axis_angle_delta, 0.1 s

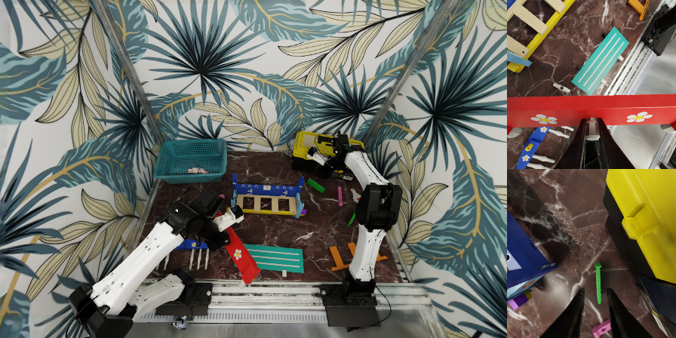R 490 -254 131, 31 30 -90, 75 -66 4, 33. L 134 147 201, 4 -43 -90, -81 -54 22, 17. Camera -114 68 893, 63 -1 -78, 0 -100 2

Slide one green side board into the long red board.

right position: -0.1 -0.9 -4.1; rotation: -0.26 0.84 0.47 3.6; gripper: 3.4
left position: -0.1 -1.7 1.8; rotation: -0.62 -0.39 -0.68 7.4; gripper: 0.0
